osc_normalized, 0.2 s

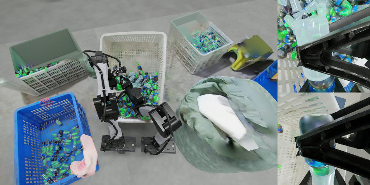R 367 128 538, 84 55 6, -16 14 98, 29. L 338 179 521, 12 -24 -96, -87 -49 1, 30. Camera -173 14 1304, 50 0 -87, 4 -100 2

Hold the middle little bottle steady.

[0.000, -0.003, -0.001, 0.000, 0.000, 0.000, 1.00, 0.000, 0.001, 0.000, 0.001, 0.000, 0.000, 1.00]
